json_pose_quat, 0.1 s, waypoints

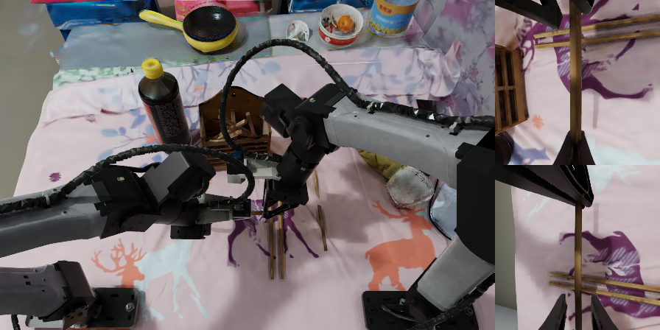R 168 -33 104, -35 40 -85, 92 0 -38, 26. L 164 73 86, 27 -40 -88, -96 0 -29, 6. Camera -89 -3 733, 48 1 -87, 1 -100 -1
{"right": {"position": [0.168, -0.033, 0.104], "rotation": [0.276, -0.708, -0.650, -0.008], "gripper": 0.026}, "left": {"position": [0.164, 0.073, 0.086], "rotation": [0.042, 0.663, -0.706, 0.246], "gripper": 0.006}}

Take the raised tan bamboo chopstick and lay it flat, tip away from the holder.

{"right": {"position": [0.178, -0.047, 0.134], "rotation": [0.276, -0.707, -0.651, -0.012], "gripper": 0.027}, "left": {"position": [0.162, 0.074, 0.084], "rotation": [0.044, 0.696, -0.672, 0.248], "gripper": 0.000}}
